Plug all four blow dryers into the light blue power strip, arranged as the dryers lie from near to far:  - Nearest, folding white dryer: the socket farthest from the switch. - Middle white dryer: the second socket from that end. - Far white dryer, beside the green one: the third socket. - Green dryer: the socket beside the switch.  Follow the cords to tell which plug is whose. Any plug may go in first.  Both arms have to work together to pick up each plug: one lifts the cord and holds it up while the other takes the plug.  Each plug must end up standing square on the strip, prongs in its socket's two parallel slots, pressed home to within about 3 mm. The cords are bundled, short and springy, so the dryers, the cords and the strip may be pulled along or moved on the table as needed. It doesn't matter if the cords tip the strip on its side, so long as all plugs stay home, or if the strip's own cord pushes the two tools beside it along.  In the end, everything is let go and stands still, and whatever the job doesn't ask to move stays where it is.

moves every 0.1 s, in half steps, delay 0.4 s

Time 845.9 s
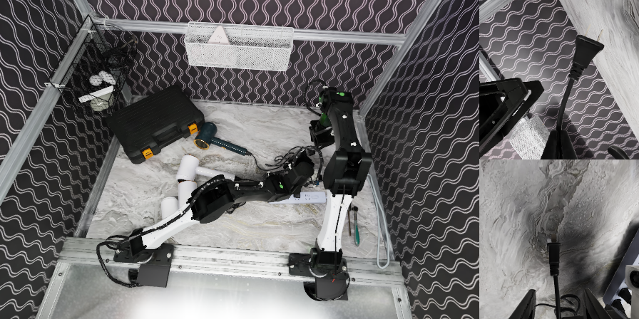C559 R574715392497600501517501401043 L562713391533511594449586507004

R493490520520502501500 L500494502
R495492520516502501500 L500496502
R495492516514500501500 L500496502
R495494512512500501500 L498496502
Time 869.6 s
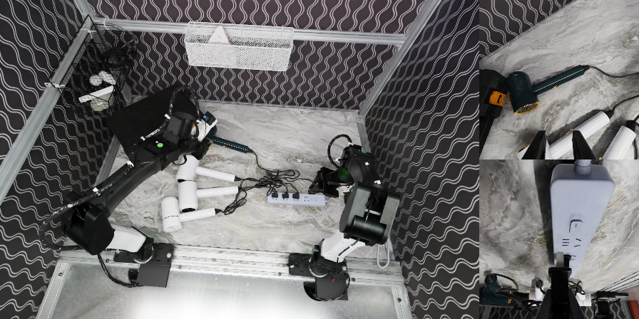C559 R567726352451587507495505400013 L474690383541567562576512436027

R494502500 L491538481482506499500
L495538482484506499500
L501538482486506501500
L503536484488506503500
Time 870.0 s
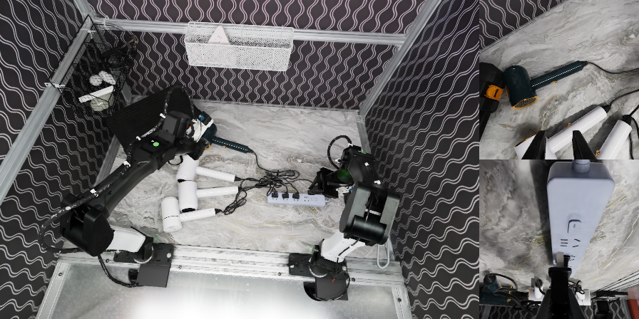C559 R567726351450586507495505400013 L472691382543569559576507436027

L503534486488506503500
L503534486488506503500
L503534486490506503500
L503532488490506503500
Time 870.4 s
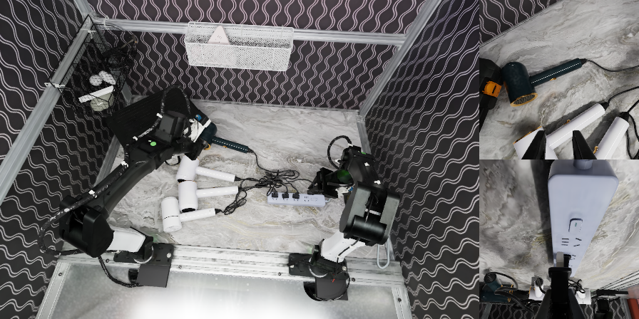C559 R566726351449586508495506400013 L471691381544569557576505436027

L503532488490506503500
L503534488490506503500
L503534488490506503500
L503532488490506503500
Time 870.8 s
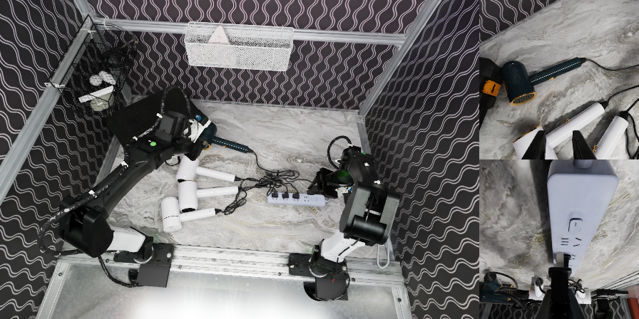C559 R566726351449586508495506400013 L471691381544570557576504436027

L503534488490506503500
L503532488490506503500
L503532488490506503500
L503532488490506503500
R498502498496500502490 L503532488490506503500
R492504496494500504490 L503534488490506503500
R488506495492500506490 L503530490490504503500
R490506495492500504490 L502524494492504502500
R492506494492500504490 L502518498494502502500
R494504494492500502490 L502518498
R494504494492502502490 L502518498
R494504494492502502490 L502516498
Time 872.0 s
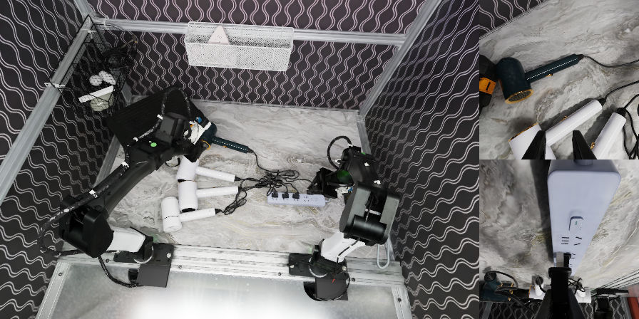C559 R566726351448585508494506400013 L471693379545571554576503435027

R494504494494500502490 L502518500
R494504494494500502490 L502518500
R494504494494500502490 L502516500
R494504494494500502490 L502516500
R494504494494500502490 L502518500
R494504494494500502490 L502516500
R496504494494500502490 L502516500
R498504494494502502490 L502516500
R498502496 L502518500
R498500496 L502516500
R500500496 L502516500
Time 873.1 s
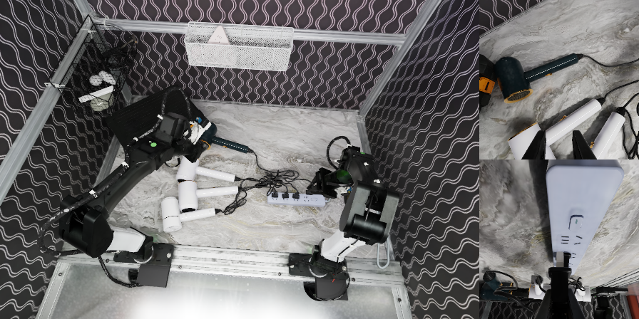C559 R565727351447585507495505400013 L471693379545571554575502434027

R500500496 L502516500
R500500496 L502516500
R500500496 L502516500
R500500496 L502516500
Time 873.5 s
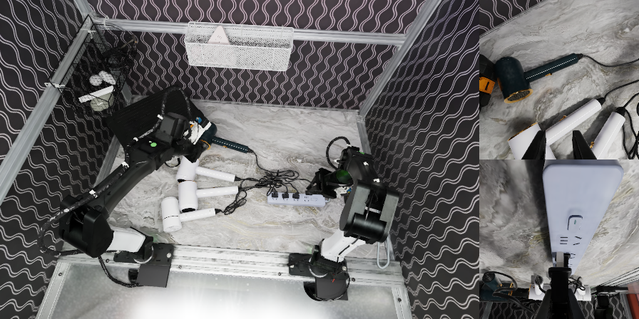C559 R565727351447585506494504400013 L471693379545571554575502434027

L502514500
L502514500
L502514500
L502514500
L502512500
L500508498
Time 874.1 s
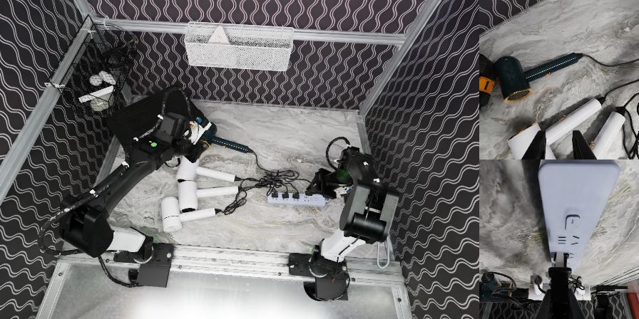C559 R565727351447584505494503400013 L471694379545571554575502434027

L500504498
hold
hold
hold
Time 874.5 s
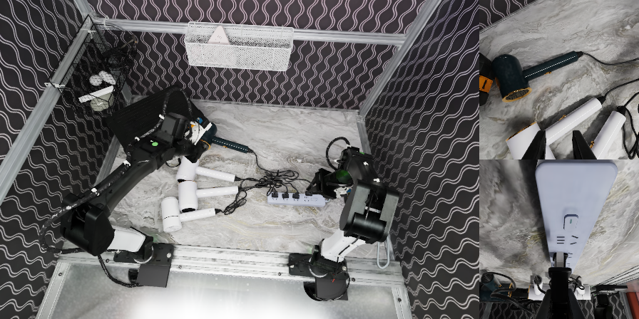C559 R565727351447584505494502400013 L471695379544572553575502434027

R498514498486500501490
R496530494472500502490
R496534498466500502490
R498528504470498500490
R506522506484498493490
R510522503491496491490
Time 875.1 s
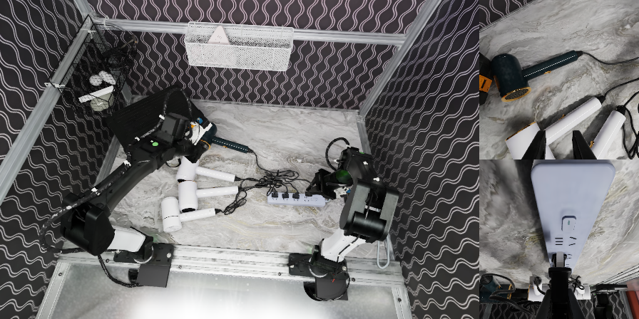C559 R564728350446584502494498400013 L471695379544573552575502434027

R510522501497496490490
R508520502499496490490
R508520502499496490490
R508520502499494490490
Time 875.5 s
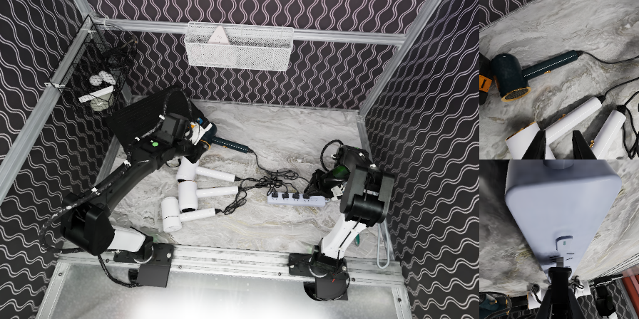C559 R563732350443582490493484402013 L471695379544573552575502434027

R522520501499494490490
R534520500499494490490
R536520500499494490490
R534520500501494490490
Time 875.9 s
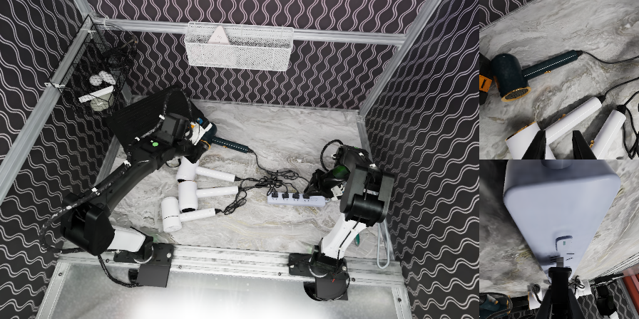C559 R563732351443581490493483402013 L471695379544573552575502434027

R512520503503492486490
R490522507503492486490
R493522512503492486490
R497522514503494488490
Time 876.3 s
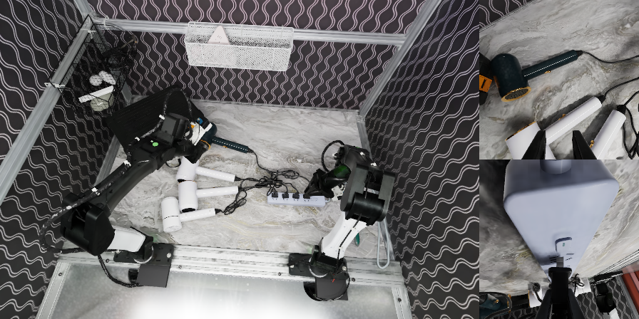C559 R564732351441580490492482402013 L471695379544573552575502434027

R519522517503496488490
R535522520505496490490
R535522520505496490490
R527520518507494490490
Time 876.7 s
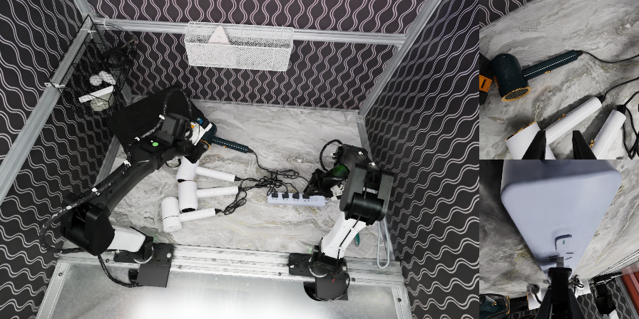C559 R563732351443581488493481402013 L471695379544573552575502434027

R519520519509492487490
R519522513517492485490
R518522507523494485490
R518522503529494484490
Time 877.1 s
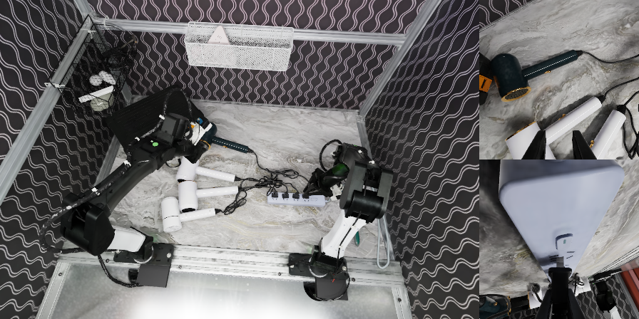C559 R563732351441580487493478403013 L471695379544573552575502434027

R516522499531494484490
R516522495531494486490
R516522495527494486490
R516522497519494487490
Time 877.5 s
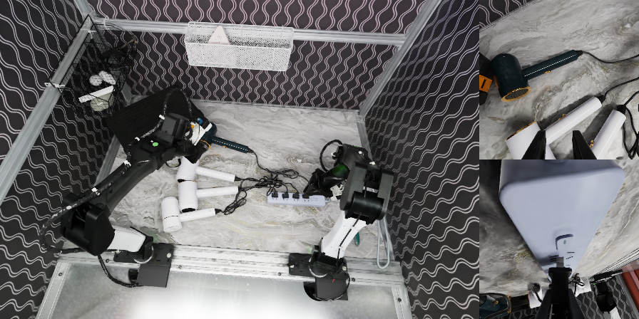C559 R563732351442581490492482402013 L471695379544573552575502434027

R516522499511494487490
R516522501505494488490
R516522501505494488490
R518522501505494488490
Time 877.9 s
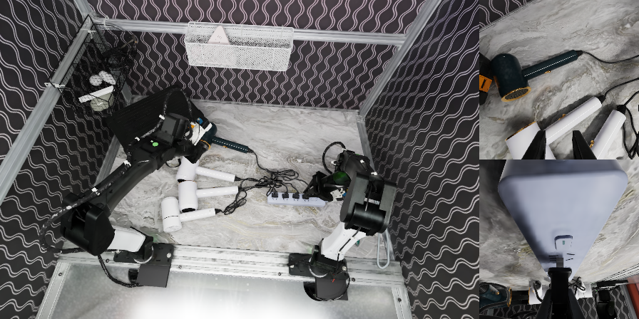C559 R563732350443582501492495400013 L471695379544573552575502434027

R518522501505494488490
R516522501505494488490
R516522501505494488490
R518522501505494486490
R518522501505494488490
R516522501505494488490
R516522501505494486490
R518522501505494486490
R506502502511496489490
R496484504517496491490
R498476504515496491490
R500470506513498491490
R508468508508498492490
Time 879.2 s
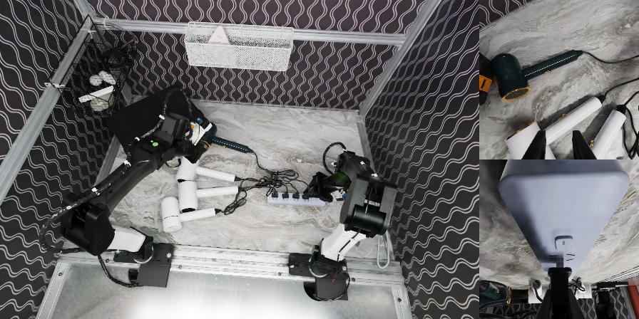C559 R563732350443582502492497400013 L471695379544573552575502434027

R512464507506498492490
R517466509502498492490
R516470507502498494490
R514484503
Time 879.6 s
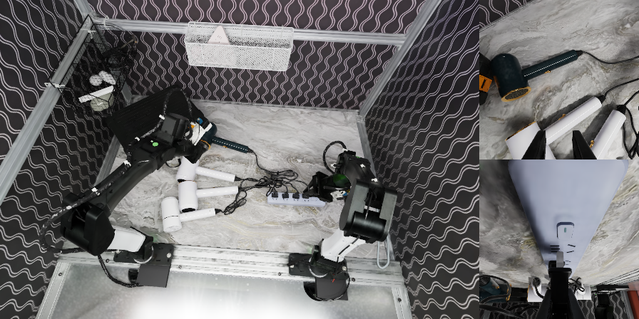C559 R562730349444583506493502400013 L471695379544573552575502434027

R510496499
R508502502502496496490
R508504502502496496490
R508504502502496496490
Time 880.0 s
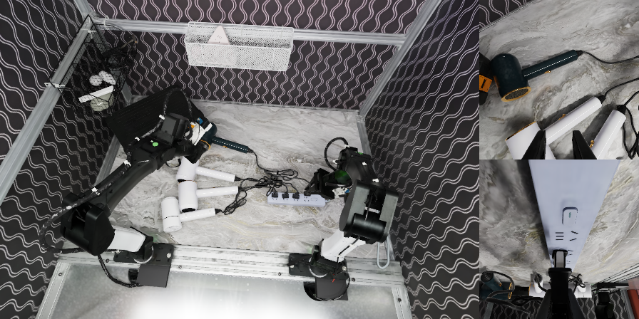C559 R563727350445583505493501400013 L471695379544573552575502434027

R508502502504496496490
R508500502504498494490
R508500504504498494490
R508500504504498494490
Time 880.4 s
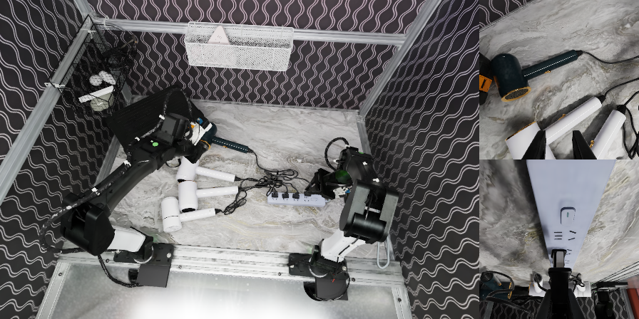C559 R563727350445583504493501400013 L471695379544573552575502434027

R508500504504498496490
R506500504504498496490
R506500504504498496490
R508500504504498496490
R508500504504498496490
R506500504504498496490
R506500504504498496490
R506500504504498496490
R508512500496498496490
R510522495486496497490
R510526497482496497490
R510520501482498497490
R508514506482498497490
R506514506478498497490
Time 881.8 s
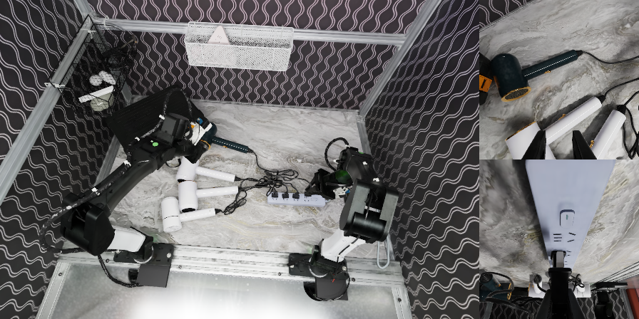C559 R564727350445584503493499400013 L471695379544573552575502434027

R508522504484498495490
R510526497490496493490
R506520496494496492490
R504520496496496492490
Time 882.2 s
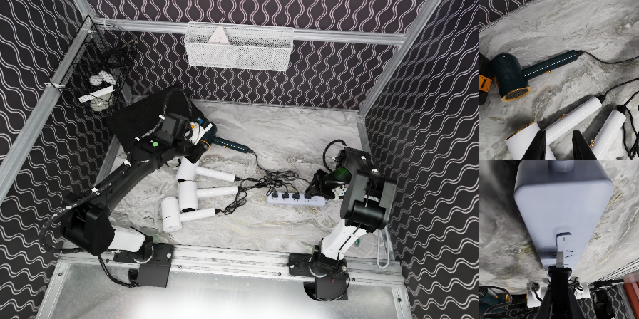C559 R565731350444583494494489401013 L471695379544573552575502434027

R504520496496496492490
R504520496496496492490
R522520495496496492490
R538520494496496494490
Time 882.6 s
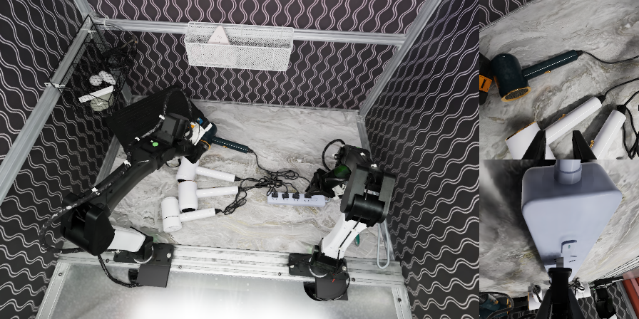C559 R565732351444582491493485401013 L471695379544573552575502434027

R540518496496496494490
R538520496497494490490
R506520500499492488490
R478520503499492486490
R480520503499494486490
R486520507501494488490
R503520510501498490490
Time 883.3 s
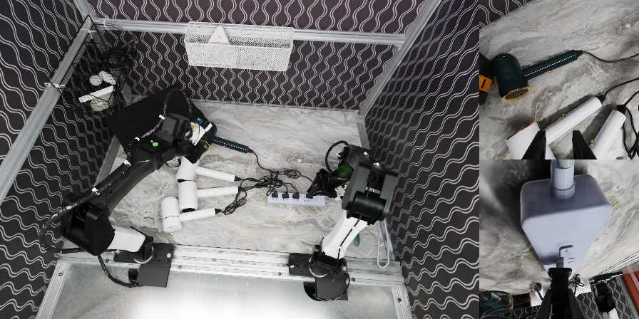C559 R567732351441580490492483402013 L471695379544573552575502434027

R523520513504498492490
R537518514504496492490
R539518516504496492490
R529518512504496492490
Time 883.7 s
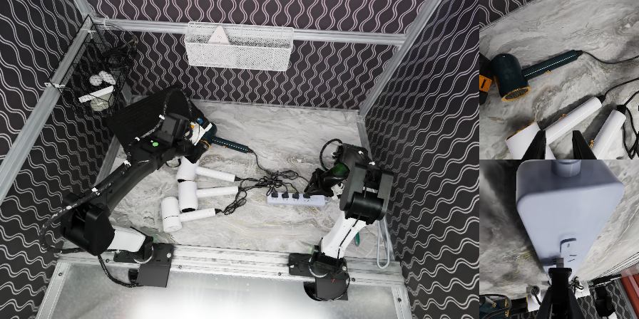C559 R564733351444582488494481402013 L471695379544573552575502434027

R513512509505494490490
R508512504511494489490
R508514500517496489490
R506514494523496489490
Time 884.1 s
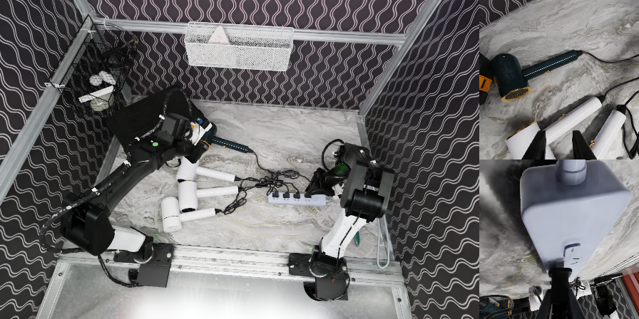C559 R565733352443581488493481402013 L471695379544573552575502434027

R507512490527496488490
R507514488527496488490
R507514486521496491490
R507514490511496491490
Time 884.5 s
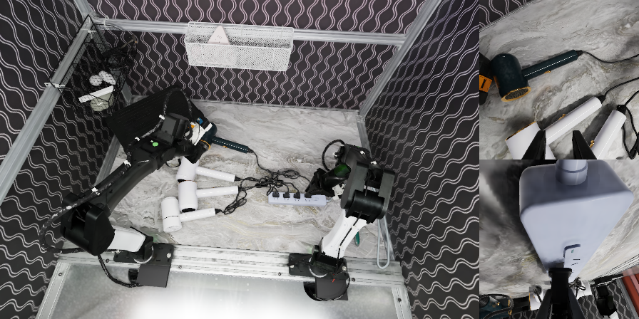C559 R565734352443582491493484402013 L471695379544573552575502434027

R508514492504496494490
R508514492502496494490
R508514492502496494490
R508514492500496494490
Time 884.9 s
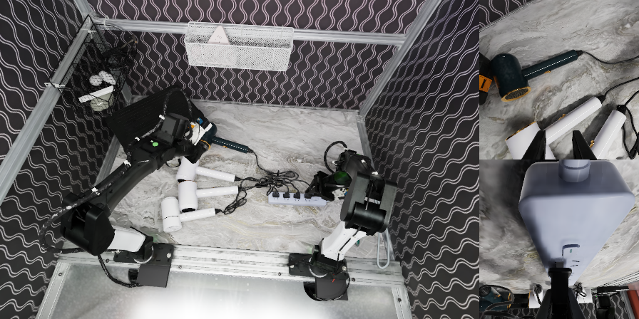C559 R565734351445584502493498400013 L471695379544573552575502434027

R506514492500496494490
R508514492500496492490
R508514492500496492490
R508514492500496492490
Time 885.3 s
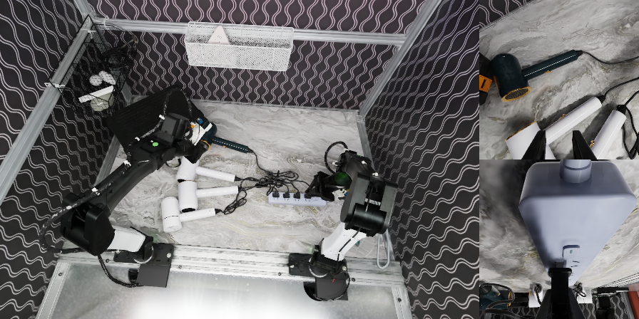C559 R565734351445584503493499400013 L471695379544573552575502434027

R508514492500496492490
R508514492500496492490
R508512492500498494490
R509512491500498494490
R508512492498498494490
R508512492498498494490
R508512492498498494490
R509522487495498490490
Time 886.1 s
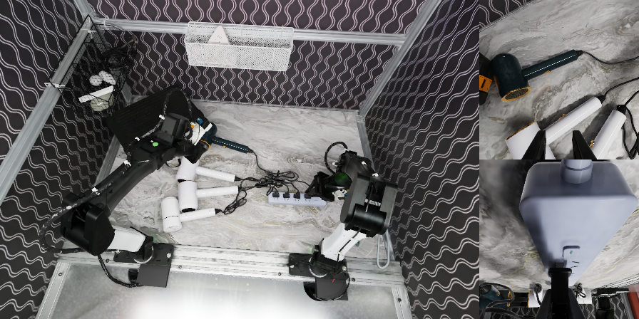C559 R565734351445584504493500400013 L471695379544573552575502434027

R511534481493496488490
R517544479491496485490
R523552475489496481490
R524550472487496479490
R526556470485494477490
R526556470485494477490
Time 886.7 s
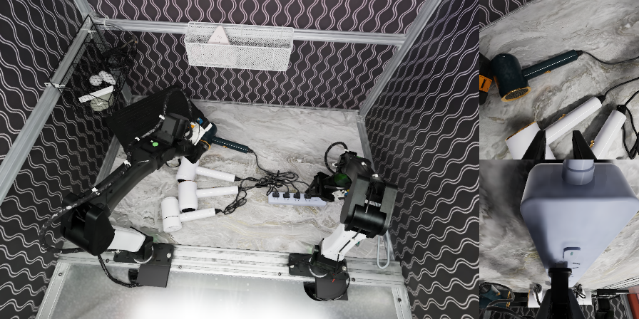C559 R565734351446584505494501400013 L471695379544573552575502434027

R526554470483494479490
R517542477485496485490
R509528483489498491490
R501516490494498494490
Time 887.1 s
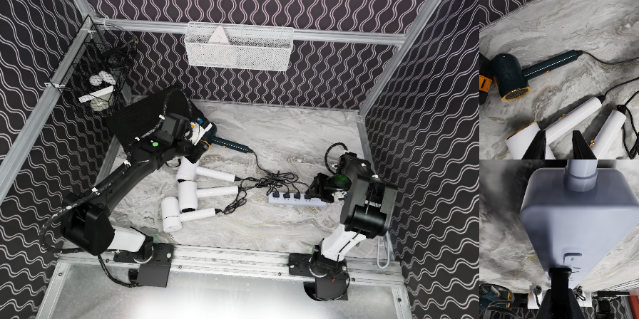C559 R565735350446584505493502400013 L471695379544573552575502434027

R496506498498498498490
R498506498
R498506498
R498506498
R498506498
R498506498
R498506498
R498506498
R498506498
R498506498
R498506498
R498506498
R498506498
R498506498
R498504498498500498518
R500502500500500500518
R498502500500500500515
R498498504
R506486506
R516476505
R524462505
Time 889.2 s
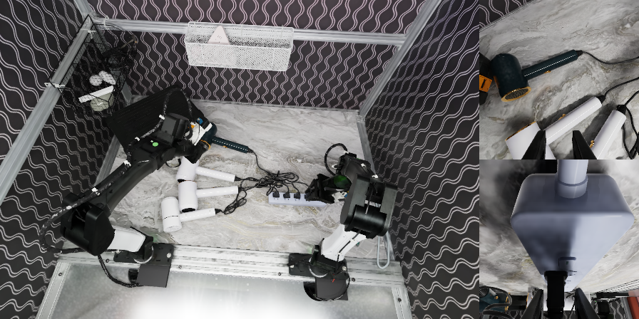C559 R565736350447585504494501400029 L471695379544573552575502434027

R531452508
R534444506
R534440502
R532442498
R526444496
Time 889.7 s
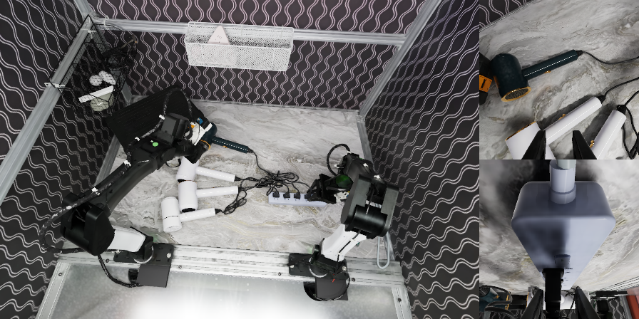C559 R568734349447585504493501400029 L471695379544573552575502434027

R518456495
R512464495
R520444505500498496513
R535418516499498490513
